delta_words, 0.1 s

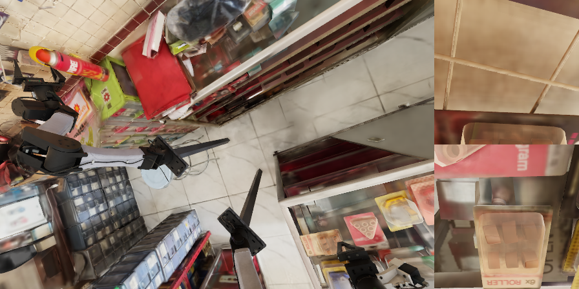R 227 568 -390, -9 99 -5, 39 -1 -92, 91. L -852 409 233, -30 -8 95, -26 -95 -16, 91. Camera 669, -31 95 -9, 95 31 0

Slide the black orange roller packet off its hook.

R left 20 up 55 away 22 tipaway 7 cw 2 tipright 14 open 1 L left 4 up 5 away 8 tipaway 1 tipright 1 open 1
